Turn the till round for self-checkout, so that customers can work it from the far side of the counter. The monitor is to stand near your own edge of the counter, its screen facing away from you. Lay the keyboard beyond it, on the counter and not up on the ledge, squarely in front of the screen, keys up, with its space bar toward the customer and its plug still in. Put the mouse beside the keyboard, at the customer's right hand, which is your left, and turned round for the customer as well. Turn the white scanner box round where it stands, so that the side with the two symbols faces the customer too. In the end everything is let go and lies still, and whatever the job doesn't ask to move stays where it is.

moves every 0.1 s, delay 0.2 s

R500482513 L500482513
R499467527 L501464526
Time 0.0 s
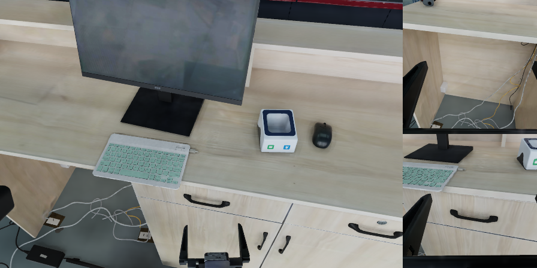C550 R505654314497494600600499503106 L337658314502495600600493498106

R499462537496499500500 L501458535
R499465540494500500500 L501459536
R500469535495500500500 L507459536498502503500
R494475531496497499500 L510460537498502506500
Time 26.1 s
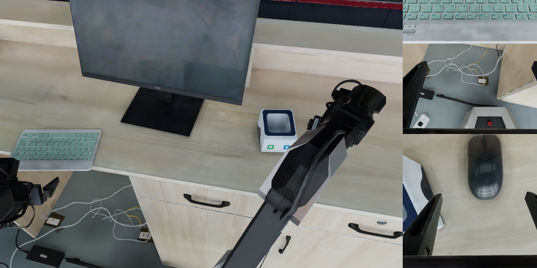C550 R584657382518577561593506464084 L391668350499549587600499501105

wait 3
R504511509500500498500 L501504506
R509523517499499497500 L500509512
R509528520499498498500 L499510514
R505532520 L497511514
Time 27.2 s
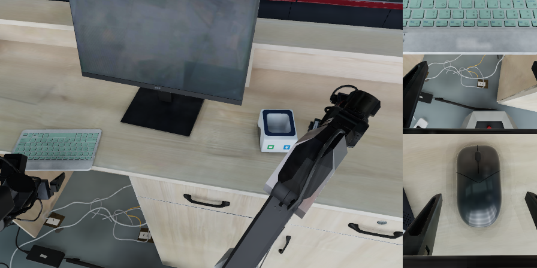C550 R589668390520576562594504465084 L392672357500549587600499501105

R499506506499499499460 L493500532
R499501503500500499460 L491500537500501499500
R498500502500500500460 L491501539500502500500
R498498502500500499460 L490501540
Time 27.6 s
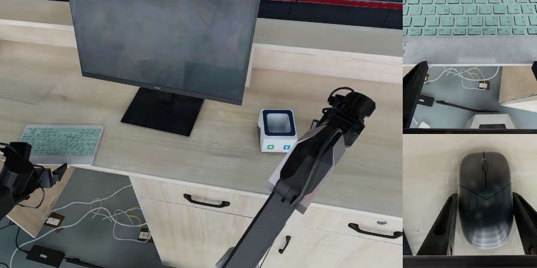C550 R590672393520577561594504465052 L390673366502550587600500498105

R498499502500499499460 L491502541501501499500
R498499501 L491503540501502499500
L490504540
R497485494 L491503535500501500500
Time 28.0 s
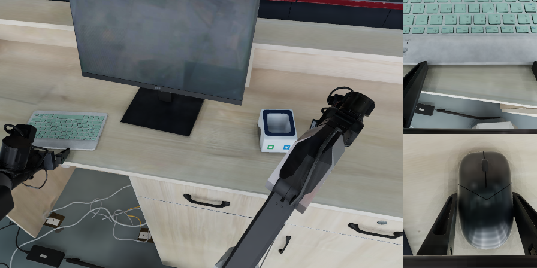C550 R590672393520577561594503465052 L388673381505550587600500494105

R494472487500499500490 L493504531
R493462483501498500490 L494503528500501500500
R490464479503495498490 L495503527499502501500
R485475472502493498490 L495503526
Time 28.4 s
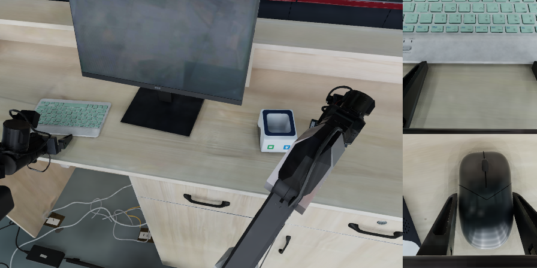C550 R587669390518579559594504466052 L386674394508548587600499492105

R481482466501493499490 L495502527499501500500
R489486478501496500490 L496503517
R488483479502496499490 L495503518500501500500
R483486475501493499490 L497502521
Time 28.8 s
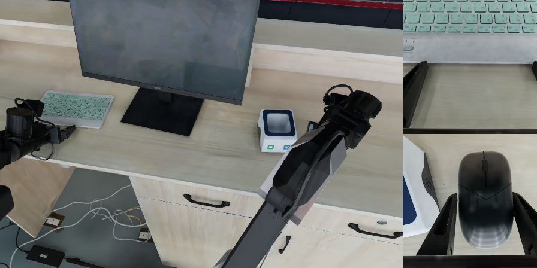C550 R581661382512578562597504476052 L386674403510549587599499490105

R478485468501492499490 L495503527499502501500
R488486478501496499490 L496503517
R484487481501495499490 L495503517
R476489481501492500490 L497502521500501500500
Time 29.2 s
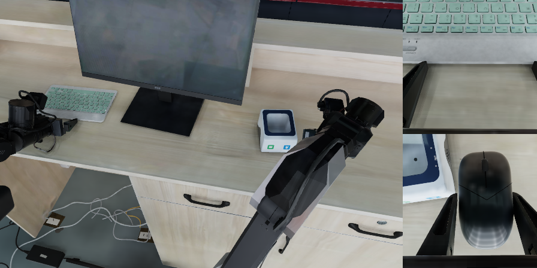C550 R574658373507577563599503485052 L386674410512549587599499487105

R469489476501490500490 L496503527500502500500
R482489484501494499490 L495503518
R479490489501494499490 L495503517
R471493491501490500490 L496502521499501501500
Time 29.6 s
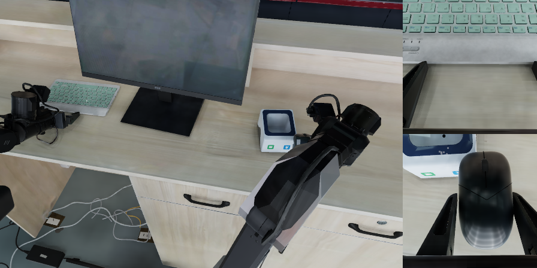C550 R564655366499577563600503497053 L385674419513548587599499485105

R462493490501488500490 L495503526499502501500
R475493494501492500490 L495503518
R474495499501492500490 L495496496500502500485
R468498503500490500490 L496489478500504500485
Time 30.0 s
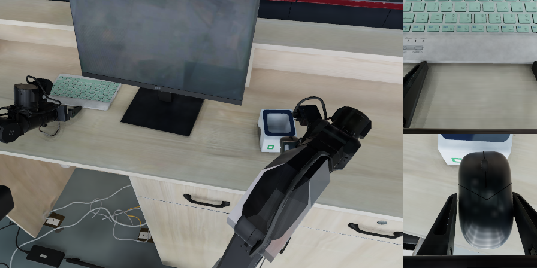C550 R555653363492577563600503508053 L385674425515549586599499484105

R459498504500487500490 L496486469500505500490
R473497503501491499490 L497488481500503500500
R473498502501491500490 L502493488501506500500
R467499504500490500490 L507497490501511500500
